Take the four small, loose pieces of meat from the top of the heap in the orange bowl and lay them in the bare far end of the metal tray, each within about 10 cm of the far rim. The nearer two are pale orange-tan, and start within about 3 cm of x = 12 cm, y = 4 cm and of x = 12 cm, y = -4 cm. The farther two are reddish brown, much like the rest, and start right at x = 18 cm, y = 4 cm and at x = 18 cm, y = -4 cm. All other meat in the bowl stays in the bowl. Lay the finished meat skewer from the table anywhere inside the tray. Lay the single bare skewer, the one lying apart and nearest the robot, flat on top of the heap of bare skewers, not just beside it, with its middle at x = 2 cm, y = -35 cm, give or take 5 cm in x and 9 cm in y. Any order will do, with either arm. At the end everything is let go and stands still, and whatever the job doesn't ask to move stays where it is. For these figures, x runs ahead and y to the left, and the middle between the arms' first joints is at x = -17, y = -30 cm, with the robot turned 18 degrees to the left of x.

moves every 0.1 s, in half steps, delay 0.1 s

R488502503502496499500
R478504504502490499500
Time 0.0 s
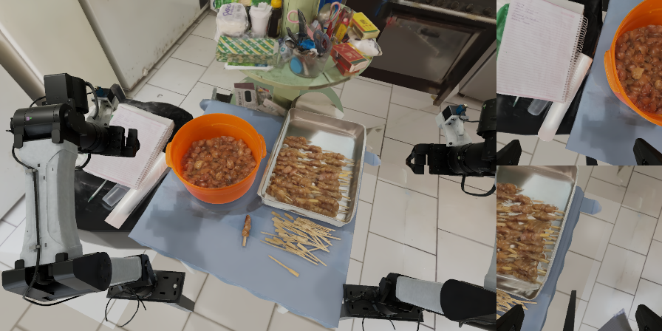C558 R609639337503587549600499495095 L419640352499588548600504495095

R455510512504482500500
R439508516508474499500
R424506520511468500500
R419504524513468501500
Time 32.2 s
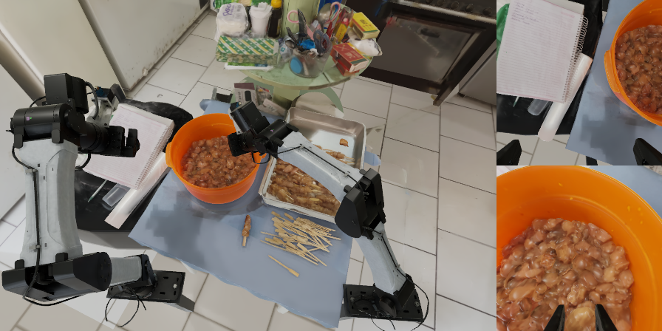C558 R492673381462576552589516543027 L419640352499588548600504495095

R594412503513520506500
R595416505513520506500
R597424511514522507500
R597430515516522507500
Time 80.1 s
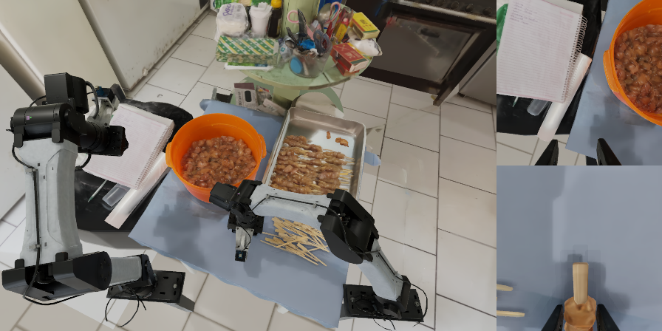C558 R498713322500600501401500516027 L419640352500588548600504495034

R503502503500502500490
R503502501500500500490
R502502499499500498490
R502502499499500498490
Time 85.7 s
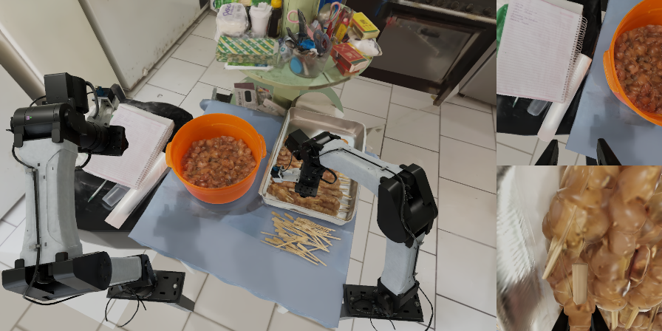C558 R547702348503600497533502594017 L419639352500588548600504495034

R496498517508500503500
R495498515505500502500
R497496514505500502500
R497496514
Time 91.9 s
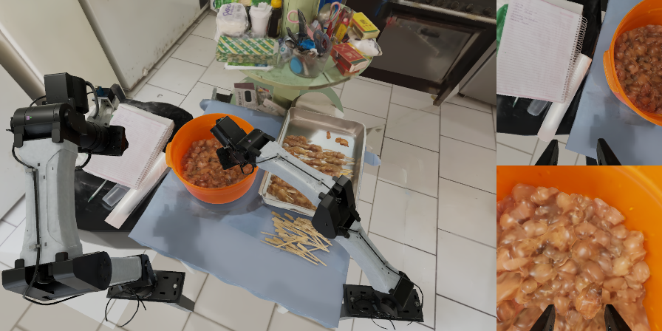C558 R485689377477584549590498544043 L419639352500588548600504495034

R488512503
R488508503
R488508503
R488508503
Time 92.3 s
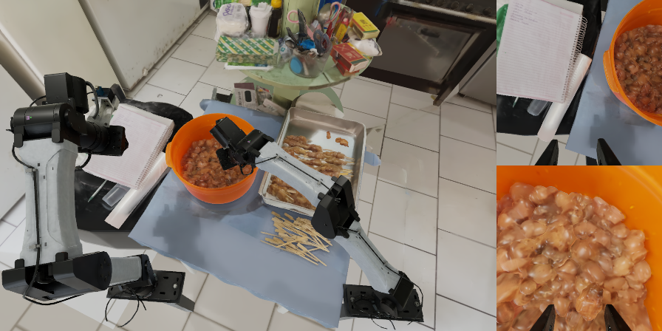C558 R484689377477584550590498544043 L419639352500588548600504495034

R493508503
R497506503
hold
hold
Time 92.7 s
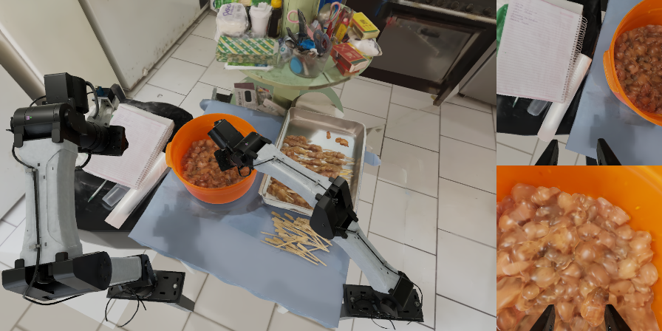C558 R483690378477583551590498543043 L419639352500588548600504495034

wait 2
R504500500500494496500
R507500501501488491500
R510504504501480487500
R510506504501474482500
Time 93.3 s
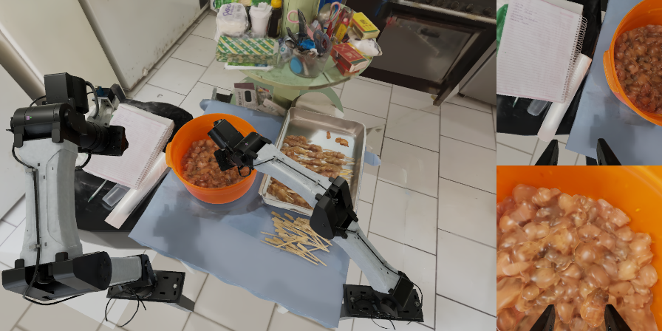C558 R483690378477583551589496546043 L419639352500588548600504495034

R512510504501470480500
R515514505500468478500
R519520505499466477500
R517524504500464478500
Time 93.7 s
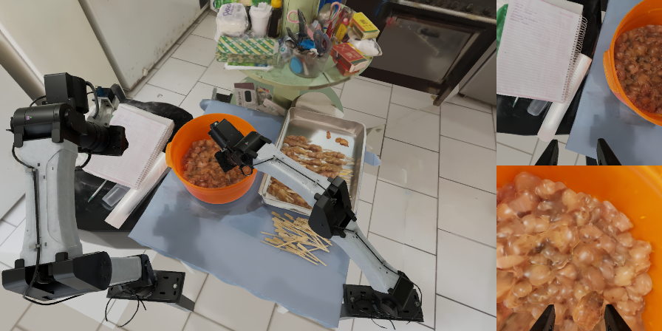C558 R484692379479584550582487556043 L419639352500588548600504495034

R513532499497472482500
R507536495494480485500
R502534495492488490500
R501528493491490495500
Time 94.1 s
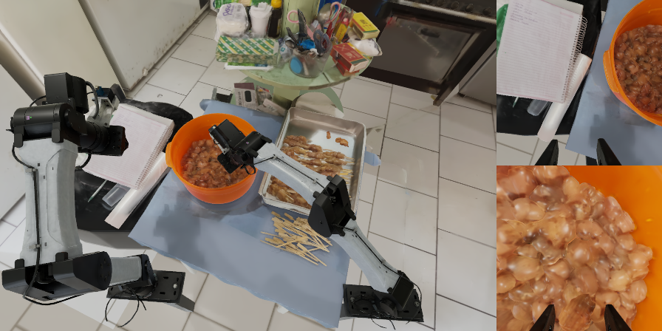C558 R485696380481585549575480563043 L419639352500588548600504495034

R503522492492492497500
R503516492495494498500
R504516494495496498500
R502512495496496500500
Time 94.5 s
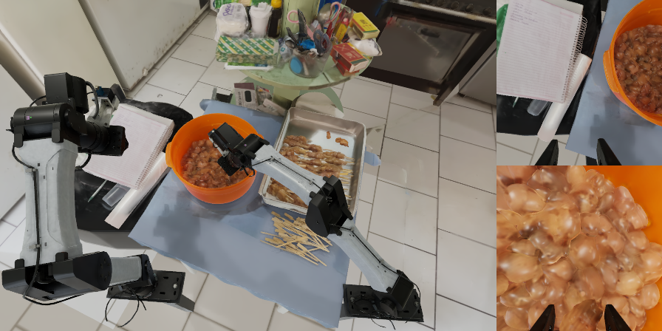C558 R486700379483587547574480565043 L419639352500588548600504495034

R500510496496496501500
R500514496496496501500
R502514495496496501500
R502514495496496500500
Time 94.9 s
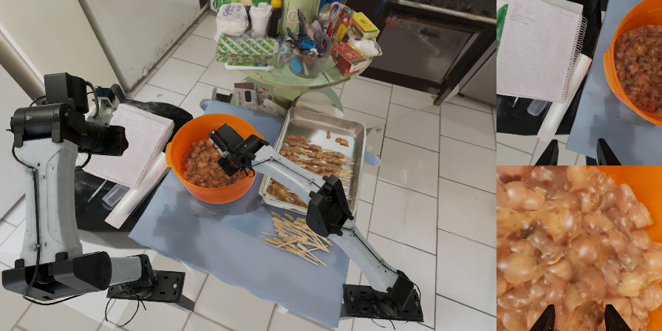C558 R486700380482586548574480564043 L419639352500588548600504495034

R502512495496496500495
R502512495494496500495
R504514494493496499490
R504512494495496498490
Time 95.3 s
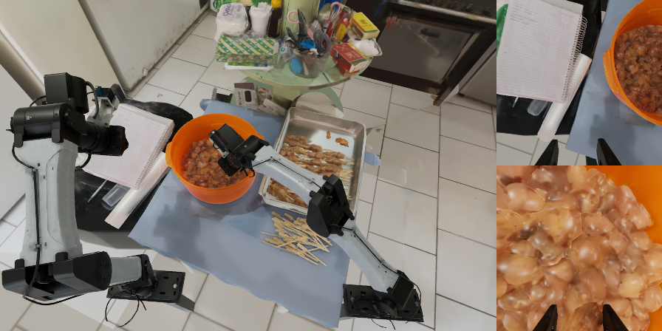C558 R485700380481586548574480564036 L419639352500588548600504495034

R504512494495496498490
R504512494495496498490
R503510492496498500490
R501508491496498500490
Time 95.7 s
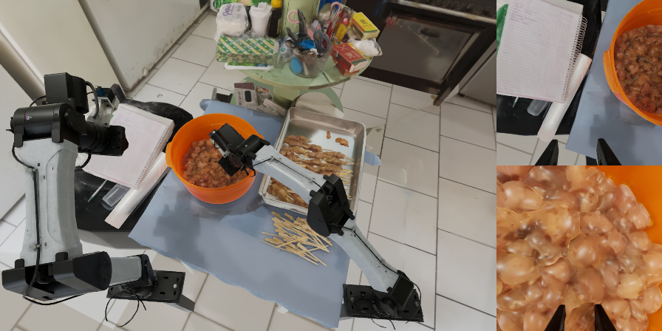C558 R486701380481586547573480565025 L419639352500588548600504495034

R501508491496498500495
R501508491495498498495
R501508491495498498495
R501508491495498498505
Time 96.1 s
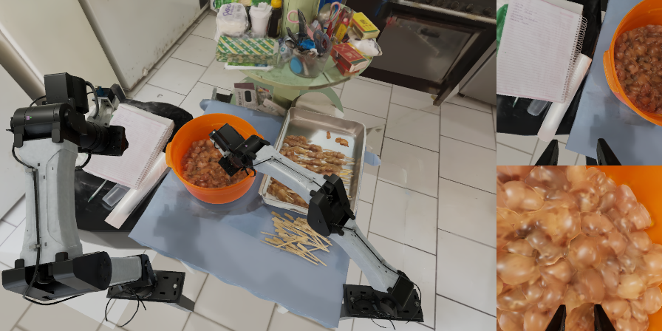C558 R486701380481586547573480565025 L419639352500588548600504495034

R501508493
R501508493
R501508493
R501508493
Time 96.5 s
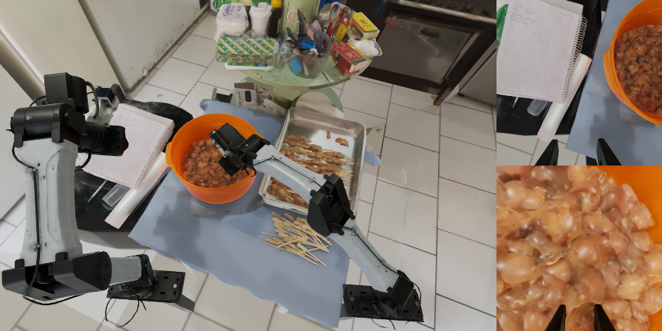C558 R486701380480586546573481566025 L419639352500588548600504495034

R504508494
R505508496
R506506498
R504506499
R502506499
R502506499
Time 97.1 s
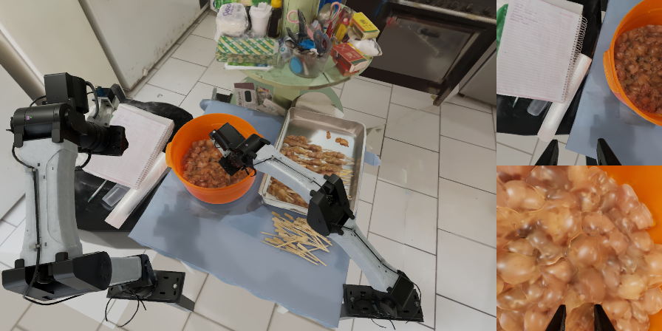C558 R486701380480587546573481566025 L419639352500588548600504495034

R502506499
R502504499
R502506499
R502504499
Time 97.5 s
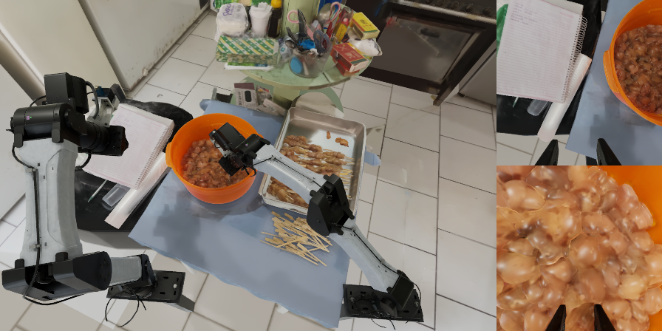C558 R486701380480587546573481566025 L419639352500588548600504495034

R502504499
R502504499
R502504499
R502504499
R502504499
R502504499
R502504499
R502504499
R502504499
R502492499
R502482499
R502458499503500503500
R499432498507500508500
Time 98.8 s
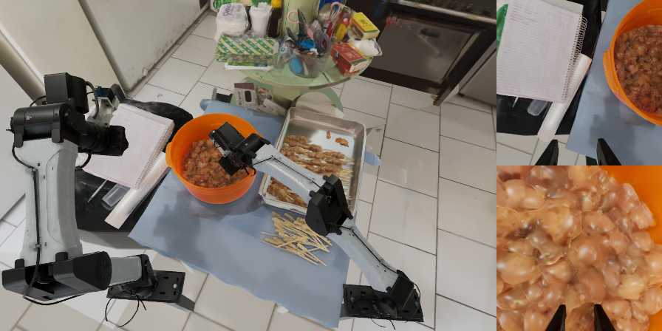C558 R486701380481587545573481566025 L419639352500588548600504495034

R478414500517498517500
R458398502526498528500
R434384507532496537500
R410370512534494542500
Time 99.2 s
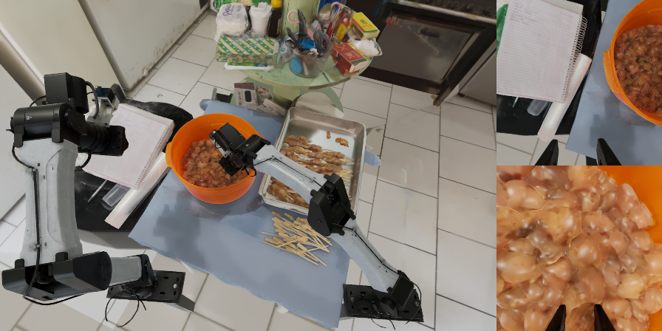C558 R486701380479586547573481566025 L419639352500588548600504495034

R415374513531496539500
R428376518530498537500
R448364538532504541500
R464350551535508544500
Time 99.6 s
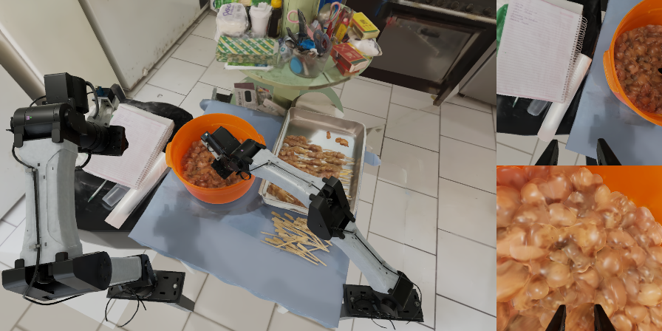C558 R478697376472583548571483569025 L419639352500588548600504495034

R468354549534508542500
R475356545531508539500
R475350540530506537500
R474344538532506537500
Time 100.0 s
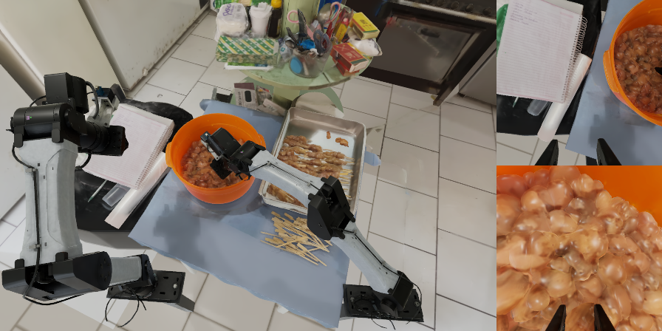C558 R477698378471581550572484567025 L419639352500588548600504495034

R476346536529506536500
R476346536529506536500
R477352533529504534500
R499354535528508532500
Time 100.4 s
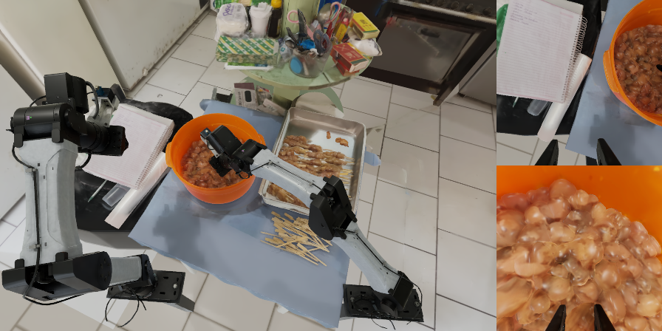C558 R476691380467577554574486566025 L419639352500588548600504495034

R524368533524510527500
R549398532516512519500
R562428531512514514500
R566450530509514512500
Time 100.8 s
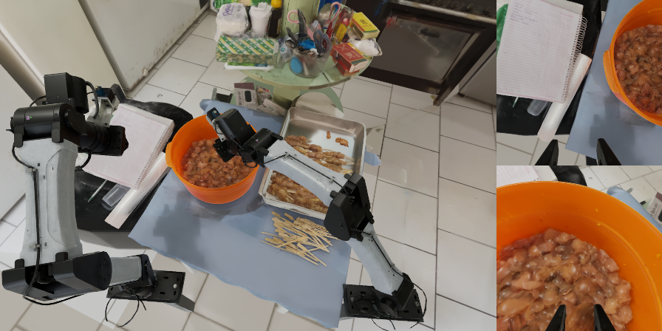C558 R482673384462568563579489560025 L419639352500588548600504495034

R565458523508514510500
R563454522508514510500
R565448522511514511500
R567448523511514511500
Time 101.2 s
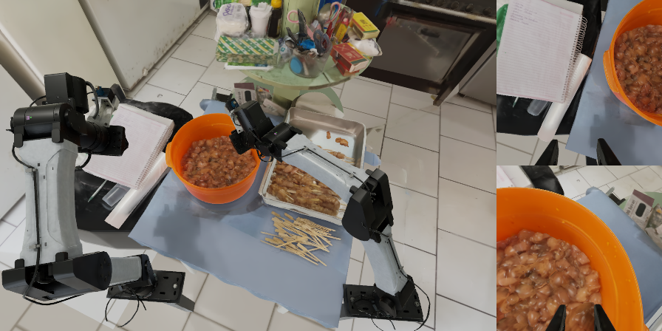C558 R495668387465567566584491554025 L419639352500588548600504495034

R572452523510516509500
R573456527510516509500
R572464525509516507500
R574472524509516505500
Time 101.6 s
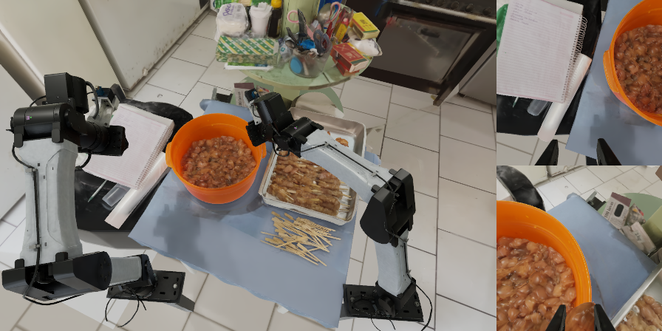C558 R508662390469564570588492546025 L419639352500588548600504495034

R574474524509516505500
R577478525509518507500
R578480527509518507500
R578488527509518507500
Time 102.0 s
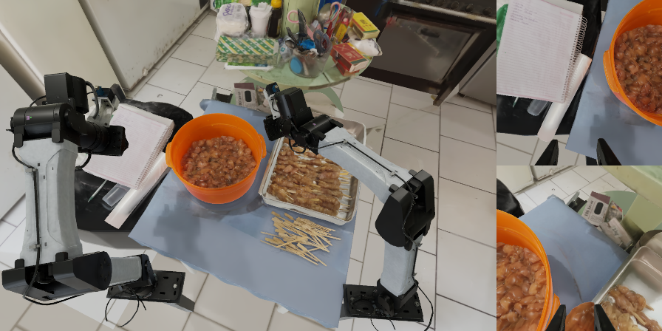C558 R522660393475563574592493538025 L419639352500588548600504495034

R576492528511518506500
R574502529510518504500
R572506529511518506500
R571512532511518506500
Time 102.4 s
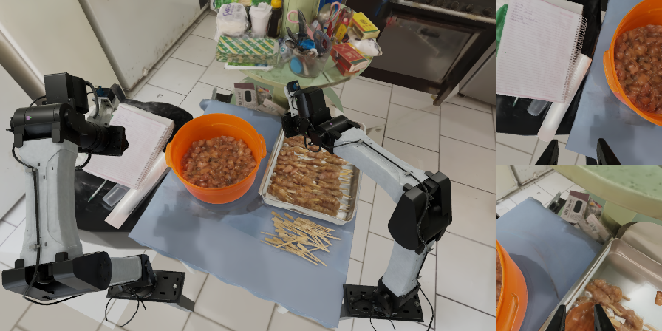C558 R535662396481561577596494528025 L419639352500588548600504495034

R571516532511518506500
R567520533513518506500
R563524533513516506500
R559530535513516506500
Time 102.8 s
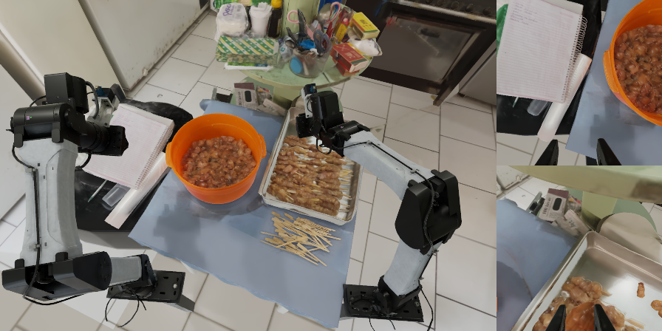C558 R548668400488561579598495518025 L419639352500588548600504495034

R557532535513516506500
R553536537513514506500
R552546537513514506500
R548560539510514504500
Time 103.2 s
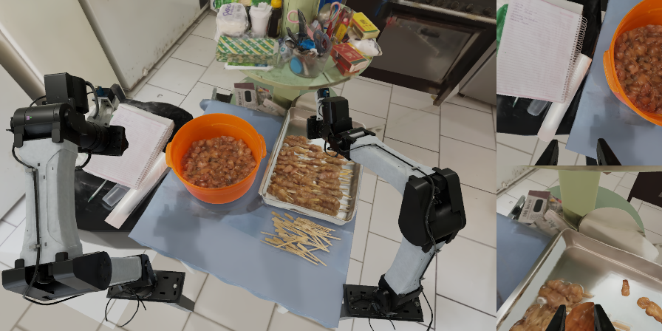C558 R558673403494557582599497510025 L419639352500588548600504495034

R544574540508512503500
R541588542506512504500
R541594542505512502500
R538590545506512504500
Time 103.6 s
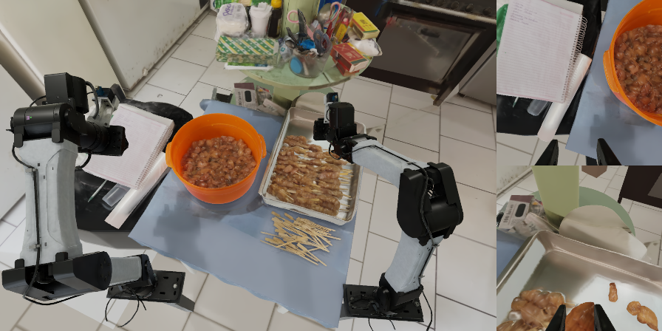C558 R567683408499556583600499502025 L419639352500588548600504495034

R535586549506510504500
R529580555504510505500
R523576562500510506500
R510548552502506506500
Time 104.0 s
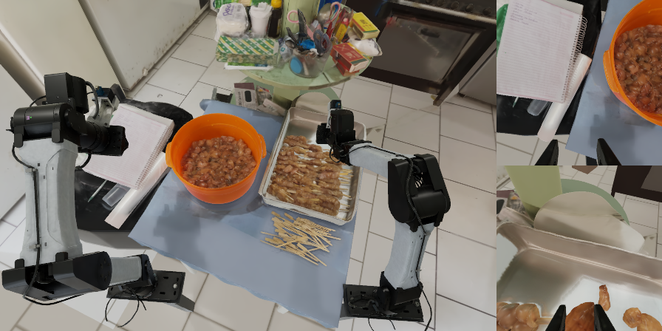C558 R573696414503557582600500496025 L419639352500588548600504495034

R497530551491504504500
R488528546477502501500
R488536539465500499500
R492564512453500495500
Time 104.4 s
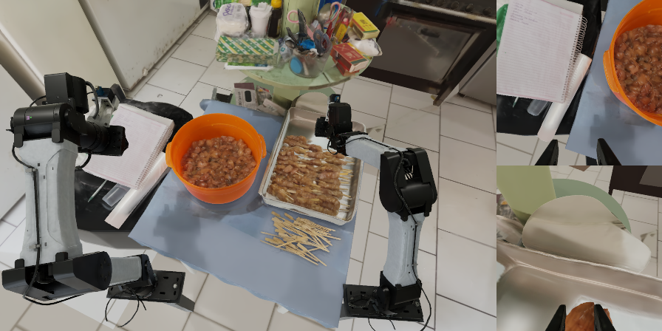C558 R572693424504558581600502494025 L419640352500588548600504495034

R498596484452500493500
R499606477457500496500
R499596477468500496500
R499578486480498497500
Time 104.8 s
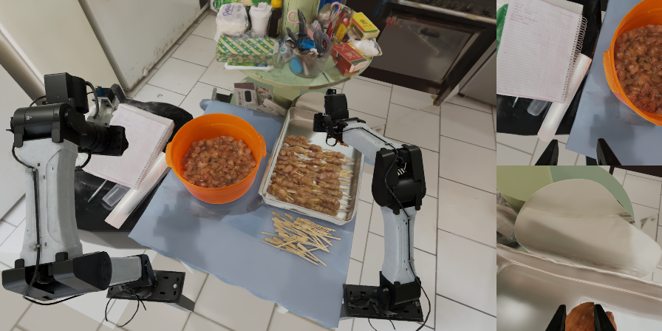C558 R572700423506571570600499493025 L419640352500588548600504495034

R497562493488498498500
R497554499493498499500
R497558499493498499500
R497562499493498499500
R497566499493498499500
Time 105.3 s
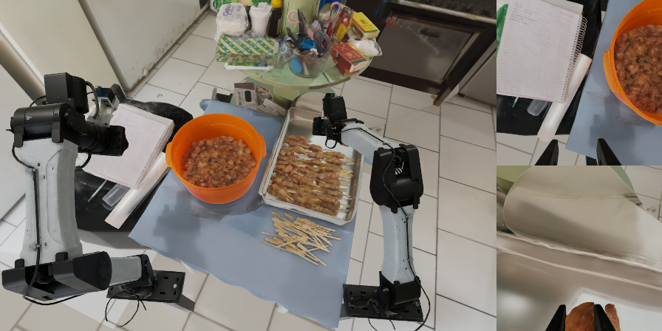C558 R572703422506573568600499493025 L419640352500588548600504495034

R497562499493498499500
R497558499
R497554499
R497550499
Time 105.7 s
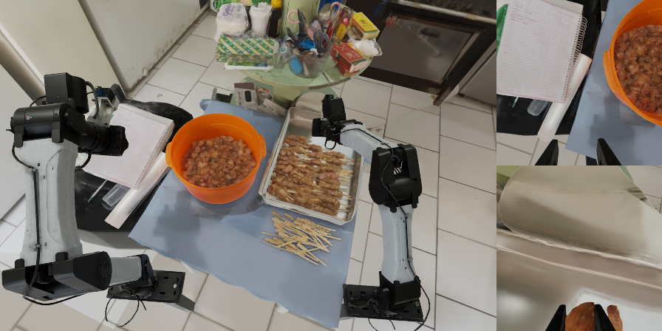C558 R572705422506573568600499493025 L419640352500588548600504495034

R497550499
R497548499
R499544498
R499526498
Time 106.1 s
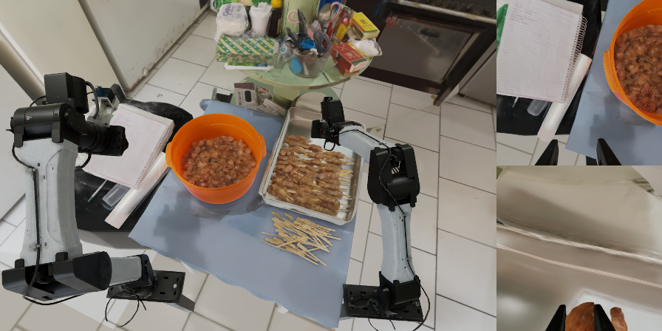C558 R572710422506575566600498493025 L419640352500588548600504495034

R499508498
R499504498500500500514
R499498498500500500510
R499486498500500500506
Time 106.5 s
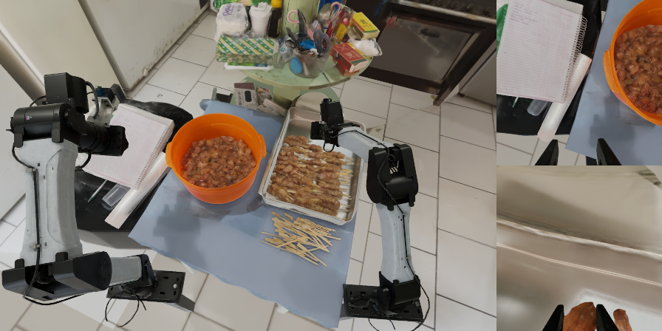C558 R572710422506575566600498493035 L419640352500588548600504495034

R499472498
R499456498506500500500
R499440498512500502500
R503428497527500504500
